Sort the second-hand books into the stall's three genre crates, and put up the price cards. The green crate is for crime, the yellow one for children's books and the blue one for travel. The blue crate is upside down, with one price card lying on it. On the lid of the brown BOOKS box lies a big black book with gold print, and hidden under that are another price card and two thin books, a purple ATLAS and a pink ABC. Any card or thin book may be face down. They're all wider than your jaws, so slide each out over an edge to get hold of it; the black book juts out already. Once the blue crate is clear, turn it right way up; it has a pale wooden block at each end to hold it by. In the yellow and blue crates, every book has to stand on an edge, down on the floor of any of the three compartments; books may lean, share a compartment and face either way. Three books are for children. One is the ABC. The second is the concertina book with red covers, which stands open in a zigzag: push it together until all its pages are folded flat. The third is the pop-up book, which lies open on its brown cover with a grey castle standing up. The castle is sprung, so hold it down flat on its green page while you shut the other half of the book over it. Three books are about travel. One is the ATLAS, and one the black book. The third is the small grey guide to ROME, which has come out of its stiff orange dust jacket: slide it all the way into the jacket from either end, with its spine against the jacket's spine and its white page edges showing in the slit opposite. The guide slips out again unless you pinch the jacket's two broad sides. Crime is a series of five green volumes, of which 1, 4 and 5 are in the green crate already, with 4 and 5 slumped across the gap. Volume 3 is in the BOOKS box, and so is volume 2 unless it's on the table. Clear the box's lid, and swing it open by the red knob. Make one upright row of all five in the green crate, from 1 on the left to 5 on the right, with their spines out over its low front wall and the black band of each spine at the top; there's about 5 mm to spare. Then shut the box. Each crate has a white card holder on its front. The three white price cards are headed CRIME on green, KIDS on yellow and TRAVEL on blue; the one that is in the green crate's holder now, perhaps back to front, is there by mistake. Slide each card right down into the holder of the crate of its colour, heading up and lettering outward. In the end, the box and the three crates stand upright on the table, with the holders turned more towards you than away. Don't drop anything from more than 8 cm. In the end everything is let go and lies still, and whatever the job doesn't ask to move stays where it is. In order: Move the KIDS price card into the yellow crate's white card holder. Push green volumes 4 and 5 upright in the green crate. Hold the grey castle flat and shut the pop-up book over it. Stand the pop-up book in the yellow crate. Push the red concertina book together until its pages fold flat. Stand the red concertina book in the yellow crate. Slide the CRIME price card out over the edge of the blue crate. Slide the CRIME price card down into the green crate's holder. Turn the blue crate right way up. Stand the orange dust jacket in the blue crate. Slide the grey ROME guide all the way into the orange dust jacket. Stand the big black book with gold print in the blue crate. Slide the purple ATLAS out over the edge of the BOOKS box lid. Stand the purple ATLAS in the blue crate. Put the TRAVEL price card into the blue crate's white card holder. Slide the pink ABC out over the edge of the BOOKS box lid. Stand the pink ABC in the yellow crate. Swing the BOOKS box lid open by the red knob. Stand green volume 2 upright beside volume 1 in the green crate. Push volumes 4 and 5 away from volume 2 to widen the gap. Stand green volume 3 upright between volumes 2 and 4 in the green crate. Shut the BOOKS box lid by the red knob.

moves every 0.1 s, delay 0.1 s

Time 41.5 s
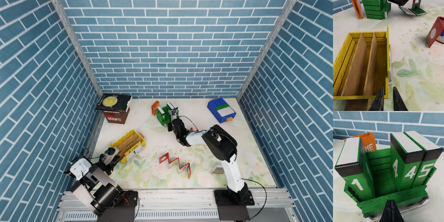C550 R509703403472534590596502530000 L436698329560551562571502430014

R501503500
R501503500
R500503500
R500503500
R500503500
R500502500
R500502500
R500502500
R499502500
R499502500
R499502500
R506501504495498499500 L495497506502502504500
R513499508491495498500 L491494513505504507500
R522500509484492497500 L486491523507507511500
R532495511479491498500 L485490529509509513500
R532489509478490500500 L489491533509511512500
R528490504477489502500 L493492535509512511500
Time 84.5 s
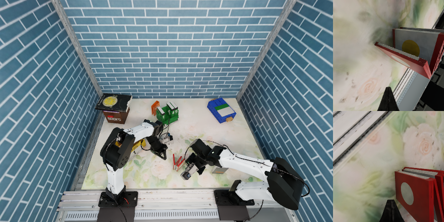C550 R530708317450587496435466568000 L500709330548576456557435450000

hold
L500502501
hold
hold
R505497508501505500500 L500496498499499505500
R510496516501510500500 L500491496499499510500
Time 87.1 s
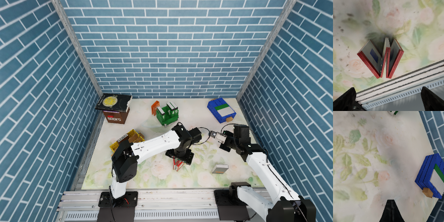C550 R577686356473571565541447574000 L518691323503600497592496461090

R501495505 L500509507502497503500
R501498502 L500509506502498503500
L500509505501499503500
L500506503
L500503501
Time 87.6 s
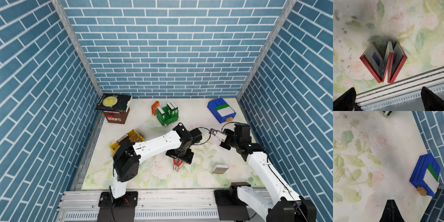C550 R578684358475569568542445572000 L518693324501600499593499463090

hold
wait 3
L499505501
L499512502
L498520503
L495527502
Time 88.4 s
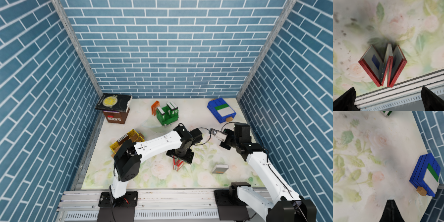C550 R578684358475569568542445572000 L519695325501600500593499463090

L495529502
L497528502
L499526501
L500524501
L499518501
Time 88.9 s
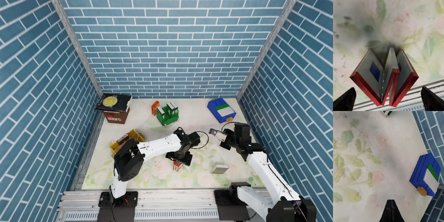C550 R578684358475569568542445572000 L518703325501600500593499464090

L498513500
L497508499499500501460
L495507498499500502460
L494507498499500502460
L494507498499500502460
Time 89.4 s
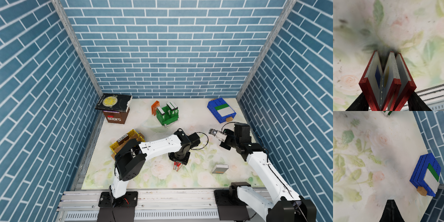C550 R578684358475569567542445572000 L519706326502600500593498464047

L495506498499500502460
L496504499499500501476
L497503499499500501480
L497503499499500501480
L497503499499500501480
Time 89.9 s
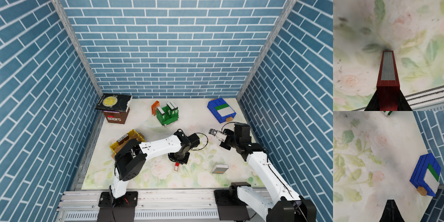C550 R578684358475569567542445572000 L519706326501600500593499464021

L497503499
L497503499
L497503498
L497503498
L497497499
L497491499
L497483499
L497474499
L498469499
L503467501
L503474500
L502480500
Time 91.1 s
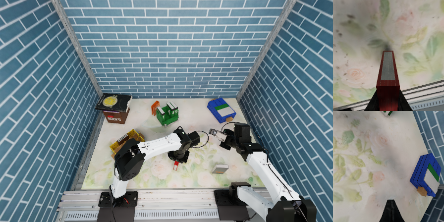C550 R578684358475569567542445572000 L517702326499600499593501464021

L502484500
L504484500501501497490
L505484501501501497490
L505484501502501497490
L505486501502500497490
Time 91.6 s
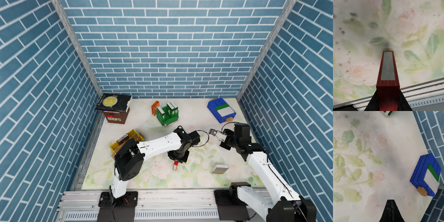C550 R578684358475569567542445572000 L517700325498600498593502464021

L503490500
L501493499
L501494499
L502494500
L502495500
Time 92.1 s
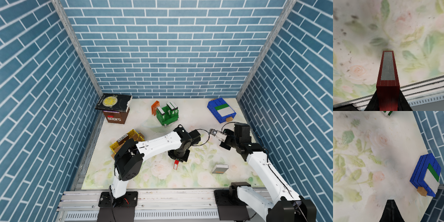C550 R578684358475569567542445572000 L517699326498600499593501464021

L502497500
hold
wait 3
L496498507500501499490
L491496513499503499490
L479490526500506499490
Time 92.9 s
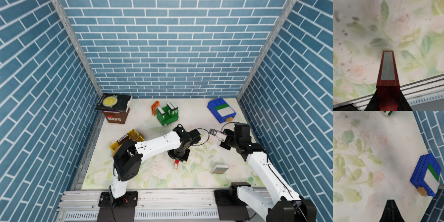C550 R578684358475569567542445572000 L517697326500600500593500464021

L468484538500508500490
L457478546501511499490
L451475549501514499490
L447474547502517499490
L446475545503519499490
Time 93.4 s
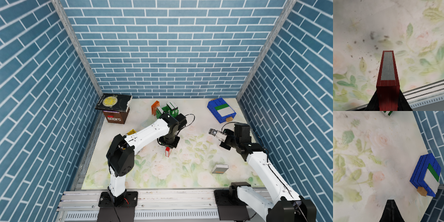C550 R578684358475569567542445572000 L503690344502600501592498460021

L445475542505520499490
L444475541507520499490
L441475538508520500490
L440476536508520501490
L435481524505520503490
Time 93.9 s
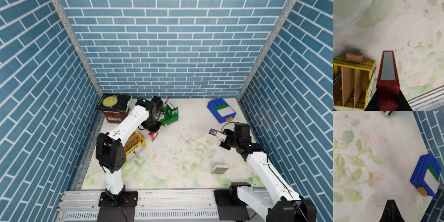C550 R578684358475569567542445572000 L479680362505599509585500447021

L432487514501519505490
L435496498495517505490
L441502487490515505490
L458507483490512504490
L472510483491510503490
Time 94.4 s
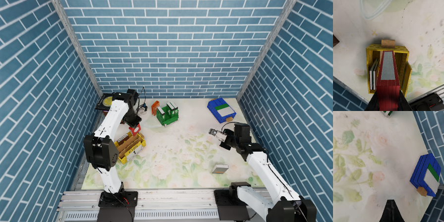C550 R578684358475569567542445572000 L451676366501600506577503437021

L487509487493508502490
L494508491495506501490
L498506494496504500490
L499506496497503500490
L499506496497502500490
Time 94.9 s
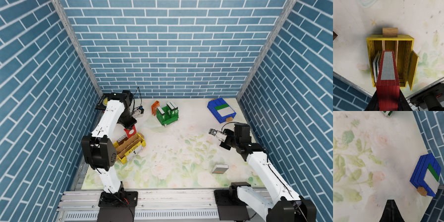C550 R578684358475569567542445572000 L447677364499600502573502432021

L499506496497502500490
L499506496497501499490
L499504497
L500503499
hold
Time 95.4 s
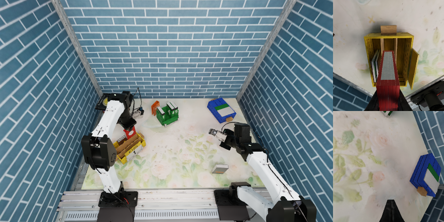C550 R578684358475569567542445572000 L446678363499600500572501430021

L502502500
L501501500
hold
hold
hold
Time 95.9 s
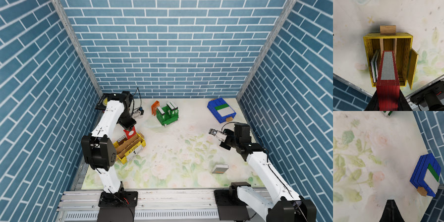C550 R578684358475569567542445572000 L446678363500600500572500430021

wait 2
L500509501
L500516500
L499524501
L499525504
L499525507504500500490
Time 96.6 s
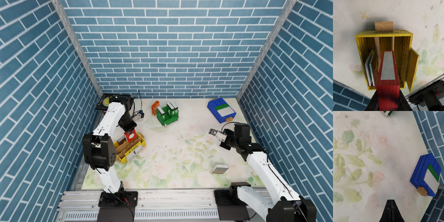C550 R578684358475569567542445572000 L446685360500600495572496431021

L500525509506500500490
L500526510507500500490
L501533510506500500490
L501541511
L501549513
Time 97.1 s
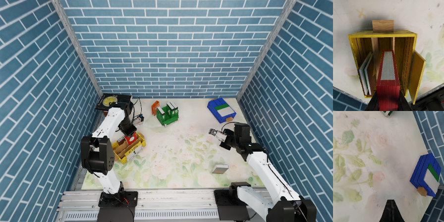C550 R578684358475569567542445572000 L446690359501600499572499431021

L501553513
L501555515
L500552515
L500552515497500502490
L500551515497500502515
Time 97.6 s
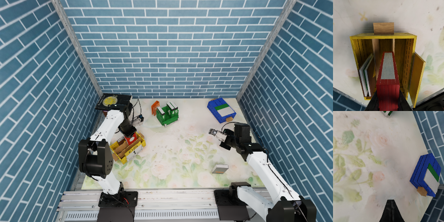C550 R578684358475569567542445572000 L446690359502600504572501431021

L500551515497500502515
L500551514497500502513
L500522511
L504505504
L504501503
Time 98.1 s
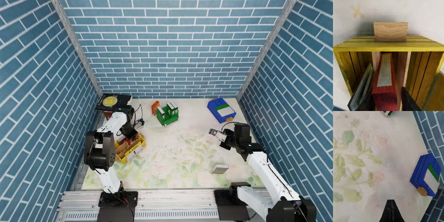C550 R578684358475569567542445572000 L445705362500600499573499432036

L503498502
L502491501
L500485500
L500475499
L500465500
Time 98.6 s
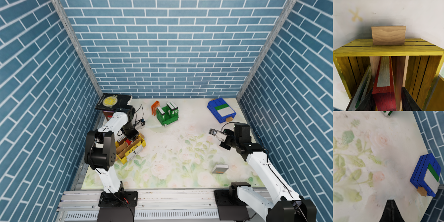C550 R578684358475569567542445572000 L445704362500600499572499431036

L500464499
L499468497
L499477494
L499483493
L499486495
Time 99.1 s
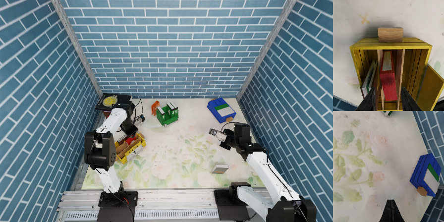C550 R578684358475569567542445572000 L446697363500600499572499431036

L500487497
L500487499
L500487499
L500488500
L500490500
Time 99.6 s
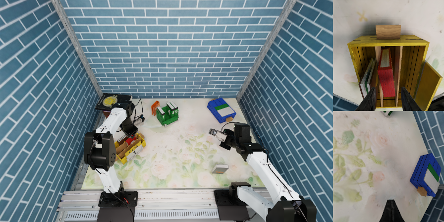C550 R578684358475569567542445572000 L446696362500600498572499431036

L500494500
hold
hold
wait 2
R503499507498502502500
R507499514496505504500
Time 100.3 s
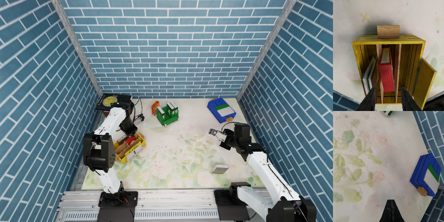C550 R578684358475570567542445572000 L446693362500600500572500431036

R515498531492510507500
R524497542490514510500
R532499555489517513500
R536502559489519516500
R537507559489518518500
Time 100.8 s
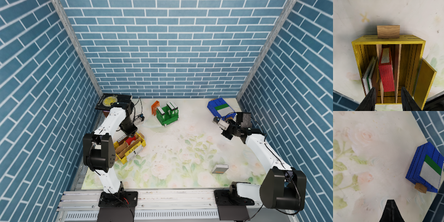C550 R587683375479575563557457570000 L446693362500600500572500431036

R537510558491517519500
R537512556493516520500
R536513556494515521500
R537515555496513521500
R538517554498512521500
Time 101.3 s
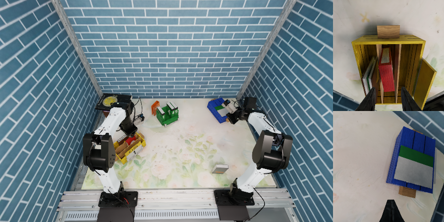C550 R603687399479576561578475558000 L446693362500600500572500431036

R540519552500511521500
R541520551502511521500
R538519547504509519500
R535518543505508516500
R524514532505505512500
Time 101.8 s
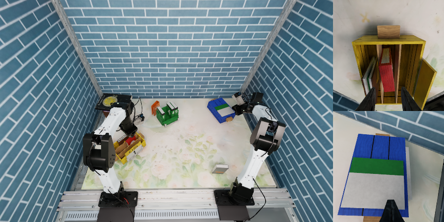C550 R624695424473569568591494542000 L446693362500600500572500431036

R515512524504503509500
R505508513503501506500
R500504507502500504500
R499504503501500503500
R499504502
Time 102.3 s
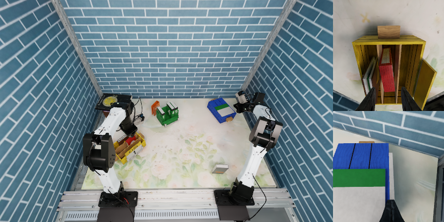C550 R630698432471564572593499538000 L446693363500600500572500431036

R499505501
R499505501
R500506501
R500506500
R500505500
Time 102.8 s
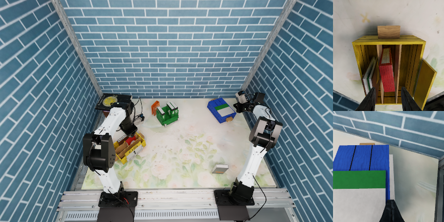C550 R629698432470563572593500538000 L446693363500600500572500431036

hold
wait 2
R499504504
R497508507
R496511509
R495512508
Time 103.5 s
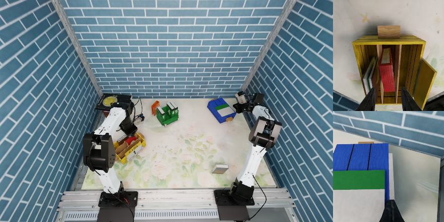C550 R629700433470563572593501537000 L446693363500600500572500431036

R497510506
R496507507
R496504507
R496505506
R495507504
